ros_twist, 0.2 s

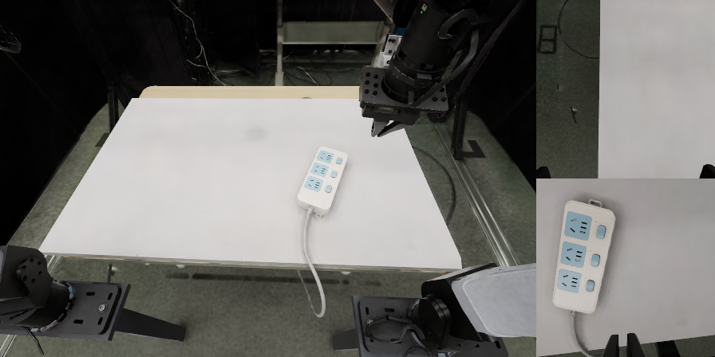R 256 -223 184, 18 0 -98, -14 -99 -2, 7. L 267 342 312, 46 -1 -89, 1 -100 2, 95. Camera -48 -67 461, 59 5 -81, 5 -100 -2

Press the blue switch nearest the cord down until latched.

right_twist: {linear: {x: -0.012, y: 0.118, z: -0.193}, angular: {x: 0.04, y: 0.37, z: -0.26}}
right_gripper: {position: 0.000}
left_twist: {linear: {x: 0.000, y: 0.000, z: 0.000}, angular: {x: 0.00, y: 0.00, z: 0.00}}
left_gripper: {position: 0.095}
